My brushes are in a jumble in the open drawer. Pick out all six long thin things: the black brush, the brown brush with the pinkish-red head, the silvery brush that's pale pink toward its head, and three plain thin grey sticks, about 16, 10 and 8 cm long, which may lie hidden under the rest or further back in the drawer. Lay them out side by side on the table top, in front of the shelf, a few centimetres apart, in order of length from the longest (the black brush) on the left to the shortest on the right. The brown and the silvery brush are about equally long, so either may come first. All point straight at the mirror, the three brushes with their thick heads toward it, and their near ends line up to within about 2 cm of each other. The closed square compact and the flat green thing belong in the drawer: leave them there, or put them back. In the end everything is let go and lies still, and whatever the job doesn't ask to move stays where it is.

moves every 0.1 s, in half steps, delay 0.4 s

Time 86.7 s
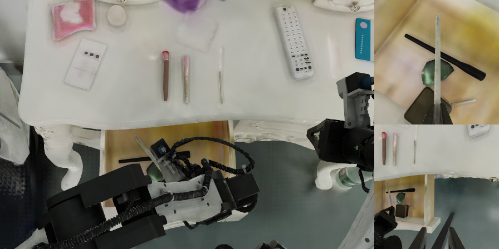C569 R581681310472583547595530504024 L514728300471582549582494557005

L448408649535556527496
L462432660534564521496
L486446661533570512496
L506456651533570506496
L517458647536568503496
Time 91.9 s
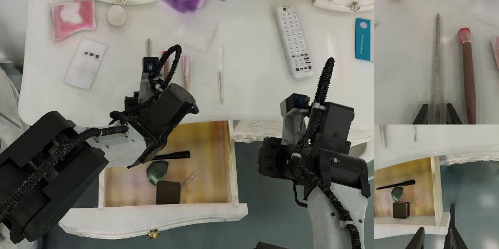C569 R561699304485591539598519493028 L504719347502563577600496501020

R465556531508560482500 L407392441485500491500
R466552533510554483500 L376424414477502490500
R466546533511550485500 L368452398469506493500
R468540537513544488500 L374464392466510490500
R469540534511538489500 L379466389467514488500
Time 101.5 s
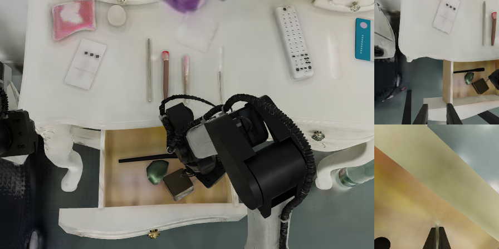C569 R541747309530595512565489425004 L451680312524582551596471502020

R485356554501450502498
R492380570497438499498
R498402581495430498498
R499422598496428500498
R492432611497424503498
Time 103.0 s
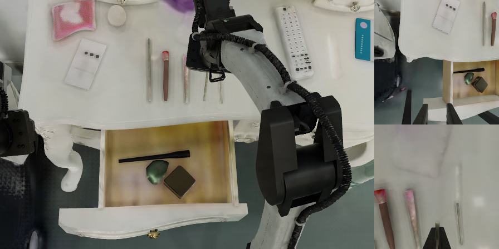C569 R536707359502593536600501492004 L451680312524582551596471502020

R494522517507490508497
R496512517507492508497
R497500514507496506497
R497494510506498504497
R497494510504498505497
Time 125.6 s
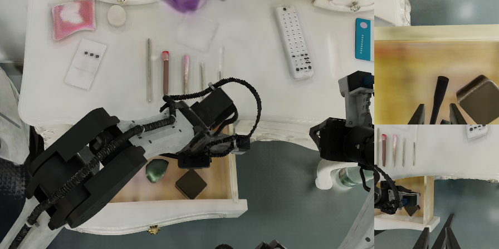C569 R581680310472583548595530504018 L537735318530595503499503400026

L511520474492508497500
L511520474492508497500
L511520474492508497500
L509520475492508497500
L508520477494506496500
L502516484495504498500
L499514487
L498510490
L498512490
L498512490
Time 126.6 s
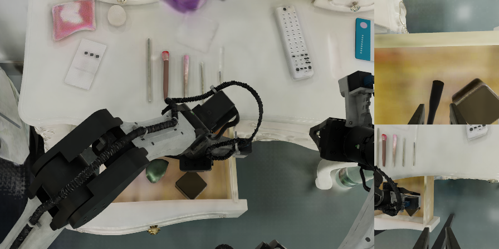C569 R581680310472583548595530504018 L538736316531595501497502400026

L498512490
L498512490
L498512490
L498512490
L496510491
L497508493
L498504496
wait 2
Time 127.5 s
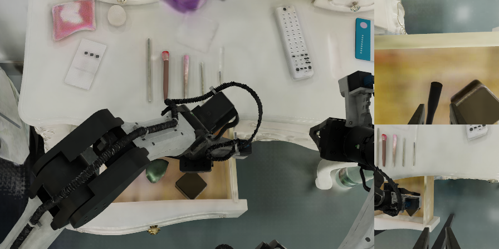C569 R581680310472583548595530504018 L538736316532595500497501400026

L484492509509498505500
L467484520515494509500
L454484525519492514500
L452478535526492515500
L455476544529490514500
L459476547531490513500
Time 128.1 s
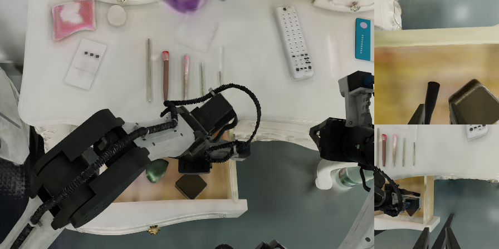C569 R581680310472583548595530504018 L537738315531595499497500400026

L456502542526490515500
L453530532521490520500
L465530531519492514500
L475532530515494511500
L480524525512494508500
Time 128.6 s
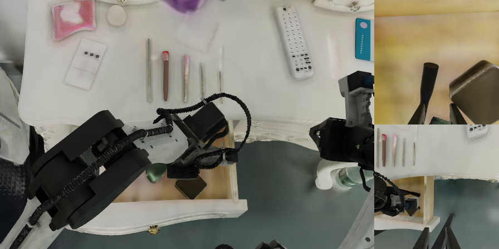C569 R581680310472583548595530504018 L530743314522598505498505400026

L481524523509494507500
L481528516507496508500
L477530512504496509500
L474530506502496510500
L471526499498496512500
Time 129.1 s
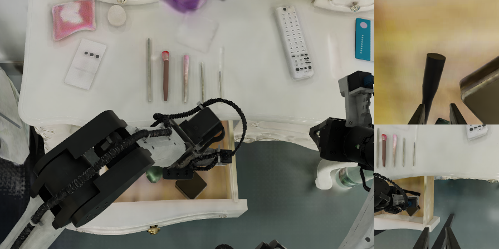C569 R581680310472583548595530504018 L527746317518598512499512401026

L479514496497496508500
L493500499497498503500
L491500499
L490500502
L488500503497496503500
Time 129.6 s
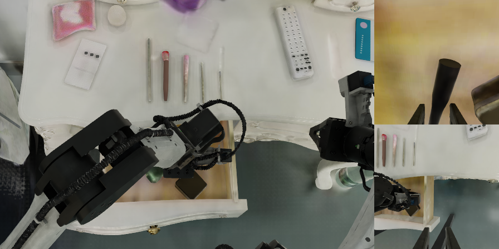C569 R581680310472583548595530504018 L528748319518597515500515401027

L488500503
L488500503
L490500502
L490500502
L490500502
L488500503
L488500503
L488500503
L490500502
L490500502
L490500502497496503481
L488500503497496503481
L488500503497496503491
L488500503497496503494
L488500503497496503494
L488500503498496505494
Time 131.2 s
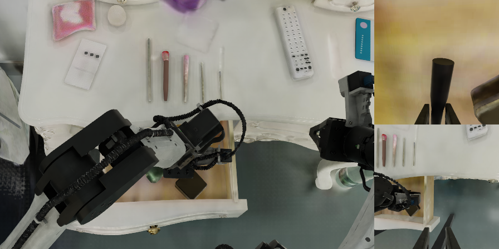C569 R581680310472583548595530504018 L528748319519597515499515401016

L487500505498496505490
L487500505500496504490
L487500505500496504490
L487500505500496504490
L487500505500496504490
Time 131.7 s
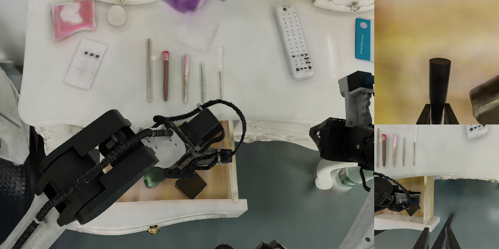C569 R581680310472583548595530504018 L528748318519597514499515401015

L487500505500496504490
L488500503500496504490
L490500502
L492500501
L493500503
L493498503
L493500503
L493500503
L493500503
L493500503
L493500503
L493500503
L493498503
L504464505504500498490
L516430507508502493490
L509396507507496491490
L506362510506488489490
L496332523505468485490
L483322528501452482490
L465332547498432484490
L450346563497420486490
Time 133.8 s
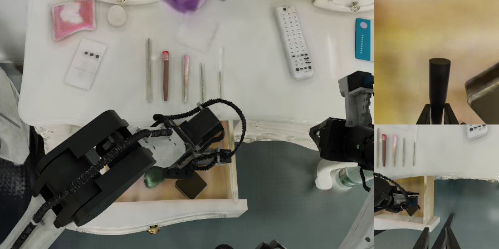C569 R581680310472583548595530504018 L527745317517598513500513401015

L438390581493412492490
L431426591490406496490
L427444601490402496490
L427460607488402496490
L428474603488404496490
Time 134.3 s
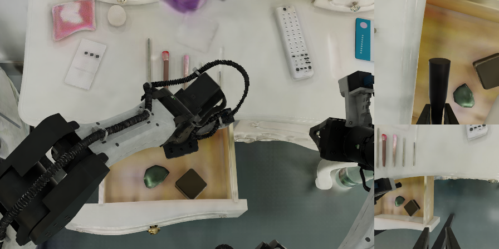C569 R581680310472583548595530504018 L523721324519597517528511405015

L432474599489406494490
L440474585491416495490
L447478578493424494490
L455486559494436496490
L460492551495444498490
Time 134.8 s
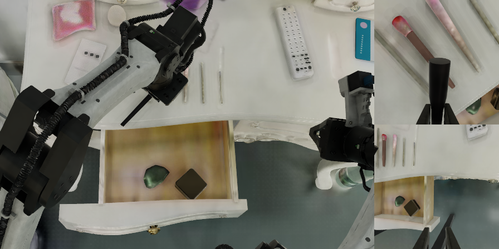C569 R581680310472583548595530504018 L509710350512597521581503441015

L468498539492452497490
L478502535493460494490
L479510528496466495490
L481516523496470495490
L487532521498478494490
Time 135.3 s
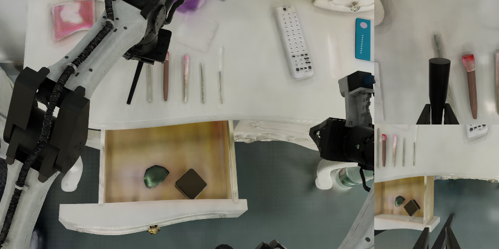C569 R581680310472583548595530504018 L499708365507597521598497480015

L494544522502482495490
L499542518504490494490
L504542516505494496490
L508526520507496495490
L509510522509496494490
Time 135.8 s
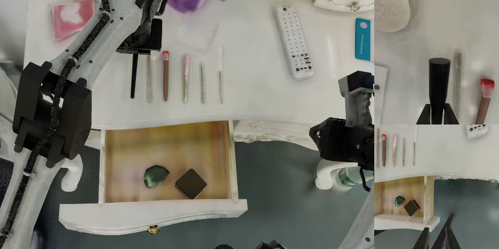C569 R581680310472583548595530504018 L495712369504598519600496498015

L506496519509496494490
L505484517509498494490
L504486516507498495490
L504486516507498495490
L504486516507498495490
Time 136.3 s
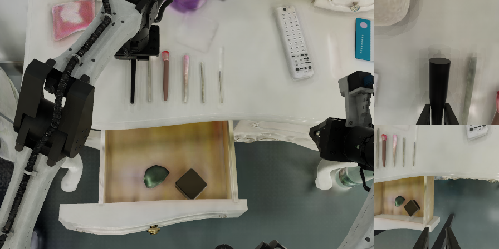C569 R581680310472583548595530504018 L494719369503599517600497502015

L504486516509498494490
L505486517509498494490
L504486516507498495490
L504486516507498495490
L504486516507498495490
L504486516507498495490
L504486516507498495490
L503486514507498495490
L505490511507500495490
L504492509
L505492507
L503492503
L503492501
L503492501
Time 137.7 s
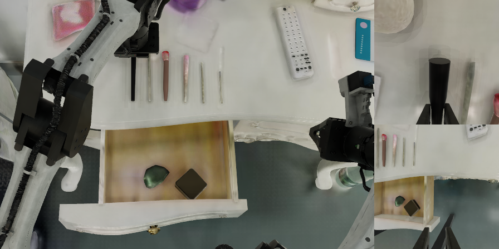C569 R581680310472583548595530504018 L494718370503598518600496503015

L503492501
L503492501
L503492501
L503492501
L503494501
L502494499
L501492497
L501492497
L499492498
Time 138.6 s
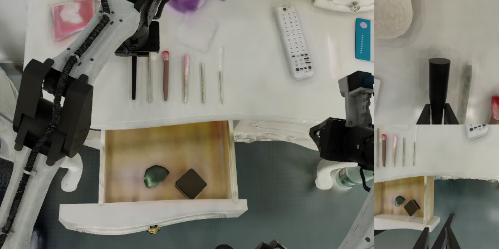C569 R581680310472583548595530504018 L494718371504598520600495503015

L499492498
R479508487495486498540 L491510489496500506490
R461518473490472497540 L481528480492500512490
R434532460486452493533 L482530482492500512490
R421542448483440490514 L485526485493500509490
R409550440481428484507 L487520490495500509490
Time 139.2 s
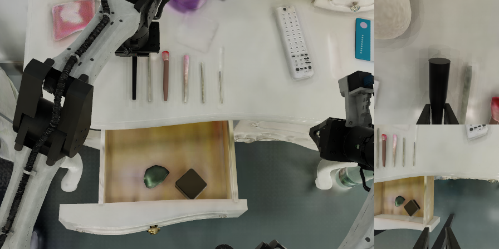C569 R581680310472583548595529505027 L494718371504598520600495503015

R409554436480422478500 L485522491496500510490
R409556440487420473500 L485526489496500510490
R416558448492420469500 L485528489493500509490
R421564448491424467500 L485528489494500511490
R425570455490428465500 L485528489494500511490
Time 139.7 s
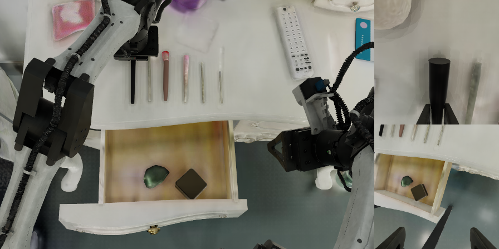C569 R567687306461587531590528534070 L494720370503598517600496503015

R428570462496430465500 L485528489494500511514
R431566470501434465500 L485526489493500509511
R437562478506442467500 L485526489494500511508
R439560484509446470500 L487526488493500509500
R446556490513452473500 L487476490497500508500
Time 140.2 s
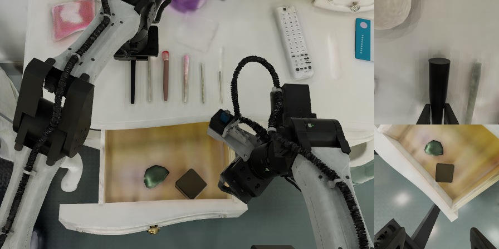C569 R545698295466594500560522577070 L494720370503598517600496503015

R446556494514454475500 L490426491500500504500
R449554497515460479500 L483398479504502500500
R450554499516462481500 L475384465507506497500
R456554503517464484500 L446386421510504494500
R459556506518466486500 L425378397518504486500
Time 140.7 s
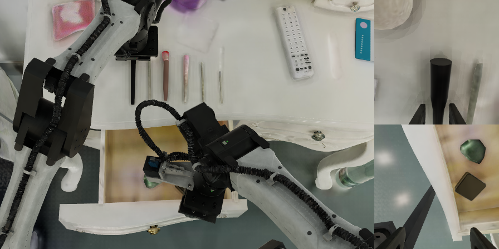C569 R529708287484598488521515597070 L494720370503598517600497503025

R469562508517472489500 L417380387530504479500
R477570507515476489500 L424386404543504474500
R491576510511484491500 L431402411547506472500
R495576515510490494500 L435418410545506473500
R497568519512494497500 L434428402539506473500
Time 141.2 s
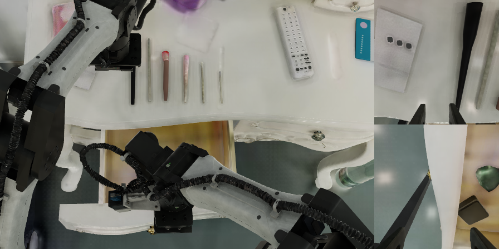C569 R518717283496599489495511599070 L485708356501599515600498503025

R496560517511496500500 L433432394535506475500
R496548517511496500500 L443434402532508478500
R499546513508496499500 L455440410528510480500
R498546512506498500500 L470452426522512485500
R499544507 L479470427512514487500
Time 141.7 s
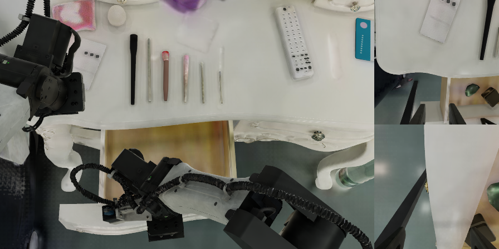C569 R516730282502600491487509599070 L463691327514592536598483506025

R493534503502500504500 L496486448505514491500
R487526501501502508500 L510496466500514494500
R487528499499502507467 L517498489500512494500
R488528498499502507467 L513498505500506496500
R492526490493500505483 L511496506500506496500
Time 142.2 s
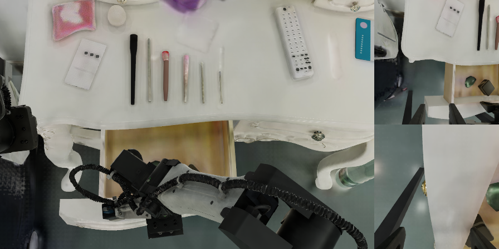C569 R516731285502600497487503599070 L450680313521583552596473505025

R501526480490500502500 L511496506503506497500
R502526480490500502500 L510490504505506496500
R502526480490500502500 L510488504505506496500
R502526480489500500500 L510488504505506496500
R502526480489500500500 L510488504505506496500
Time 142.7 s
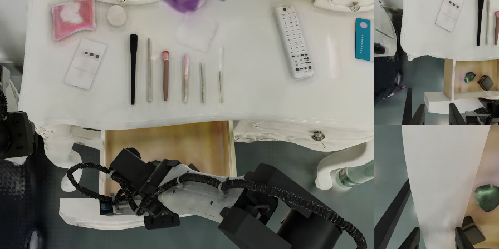C569 R514732287500600502487498599038 L450681311523583550596471504025

R502526480489500500500 L510488504505506496500
R502526480489500500500 L510488504505506496500
R502526480489500500500 L509488505506504498500
R502526480489500500500 L506488504506504498500
R502526480489500500500 L504490505
R502526480489500500500 L502490506
R502526480489500500500 L502490506
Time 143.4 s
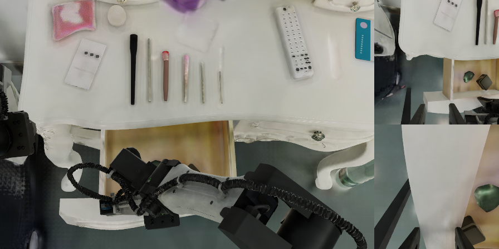C569 R514732287500600502487498599038 L451681311524583550595470503025

R502526480489500500500 L500490506
R502526480489500500500 L500490506
R502526480490500502500 L500490506
R502526480490500502500 L500490506
R502526480489500500500 L500490504
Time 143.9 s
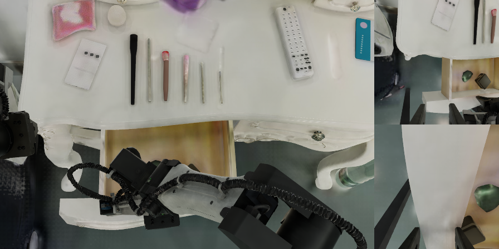C569 R514732287500600502487498599038 L452681311526583549595469502025

R502526480489500500500 L500490504
R502526480489500500500 L500490504
R501536480484500502500 L500490504
R497546482480498504500 L500490504
R493542494480498504500 L500490504
R489536509481498506500 L500490504
R486536519483496507500 L500492504
R488536522485494506500 L500494504
R488538518487492505500 L499496503
R488538513487492505500 L499496503
R491540504486492503500 L499494503
R491542499486492503500 L502496504
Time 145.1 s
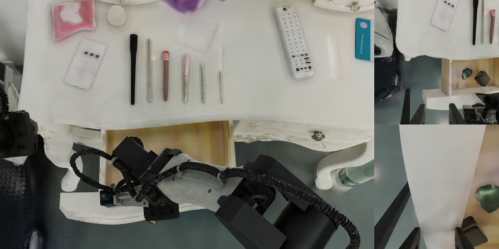C569 R514732291499600499489501599038 L452680311526583550595469501025

R491540493487494505500 L502496504
R491540489489494505500 L501496502
R490540487489494505533 L501496502
R490540487489496505533 L501496502
R490542491491496506518 L501496502
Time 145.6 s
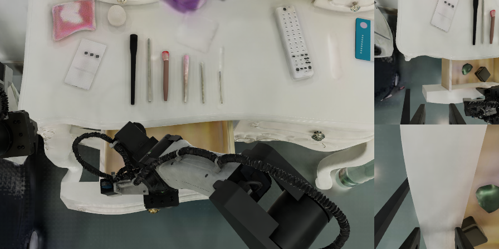C569 R513732296499600499489501599038 L452680311526583550595469501025

R489540489490496506500 L501496502
R488540487489496505500 L501496502
R488540487489496505500 L501496502
R488540487489496505500
R488540487489496505500
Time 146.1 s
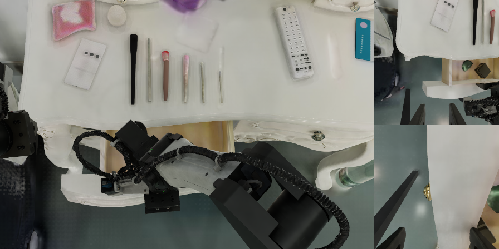C569 R514732296499600498489502599070 L451680312526583550595469501025

R485512491490496508500
R483484494493496509500
R490460496492502512500
R496438500492510512500
R533426506490528513500
R565428510487544512500
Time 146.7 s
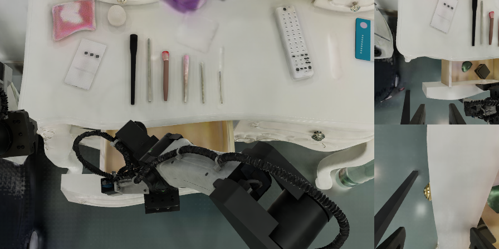C569 R514732296499600498489502599070 L451680312526582551595469501025

R594430513482562514500
R608434506478570515500
R611428507480574521500
R607420513485576526500
R603420510487576527500
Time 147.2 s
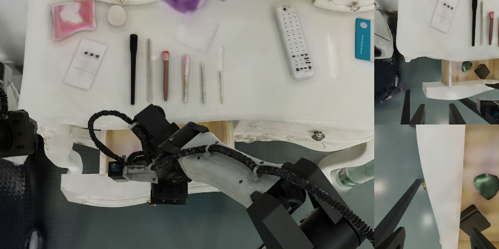C569 R517721299487599497503503600070 L451680312526582551595469501025

R601422509490574528500
R597416515495574530500
R595412522500574532500
R593410522505576533500
R593410522507576532500
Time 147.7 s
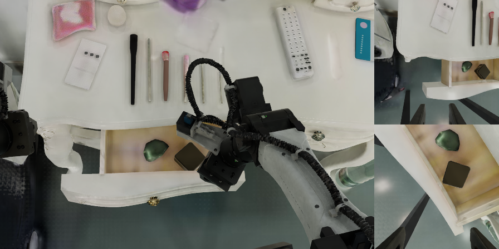C569 R542707305472596504552511585070 L451680312526582551595469501025

R586414521509572529500
R583416524511570528500
R573424526516560524500
R568428528518554518500
R554440526515544515500
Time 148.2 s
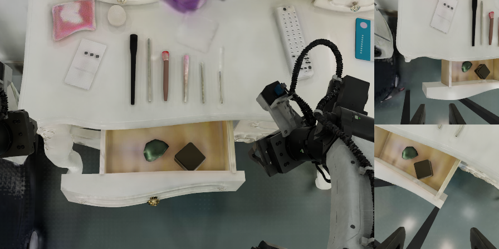C569 R563695308464590524584520551070 L451680312526582551595469501025

R544448523513538512500
R527460519512524508500
R517470515509514505500
R507480506503508503500
R504488498501506502500
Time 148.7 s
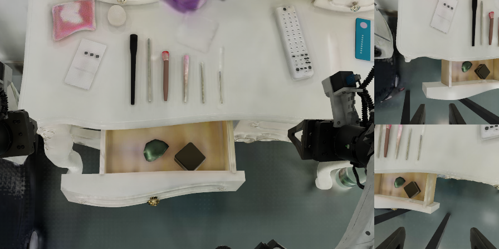C569 R579683312469583546595528514070 L451680312526582551595469501025

R504488498
R506488500
R506488500
R506488500
R506488500
